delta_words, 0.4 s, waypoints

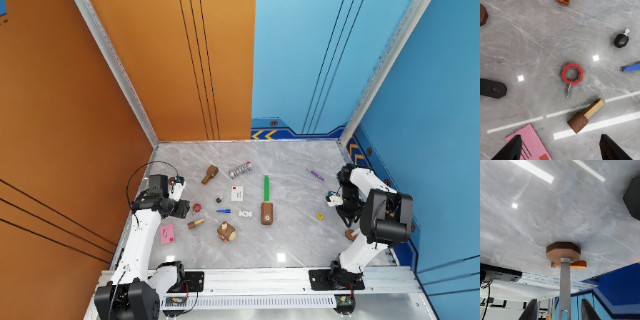R 455 815 313, 23 86 -46, 87 3 50, 39. L -259 750 359, 10 91 41, 97 1 -25, 68. Camera 892, -1 78 63, 100 2 0

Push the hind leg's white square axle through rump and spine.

R right 6 up 7 tipaway 1 ccw 1 tipright 2 close 1 L right 0 open 1
